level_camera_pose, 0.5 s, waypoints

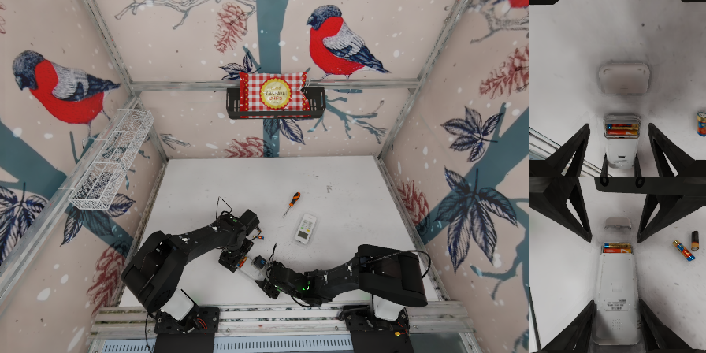R -13 862 255, -64 65 41, 53 -1 85, 56. L -102 846 306, 0 100 -1, 53 1 85, 75. Camera 875, 0 77 64, 100 0 0
R497715314436565541553499585056 L474711327500600499553501585075

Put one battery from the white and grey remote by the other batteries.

R497716314436566540553499585040 L477712327500600500552500585076
